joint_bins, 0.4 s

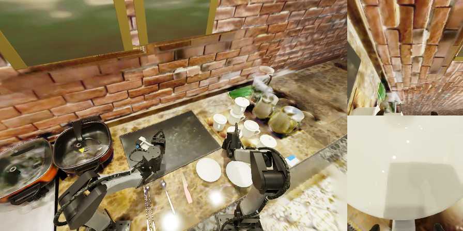R joints -3 101 45 13 20 18, 424 -387 61, 67 -37 -64, -49 -87 -1, 47. L joints -47 90 43 45 -38 -90, 373 59 253, 99 -16 -2, 2 -1 100, 40. Camera -109 25 900, 69 -4 -72, -4 -100 1

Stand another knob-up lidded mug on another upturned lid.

129 129 129 128 130 129 129 128 128 128 128 128 128 113
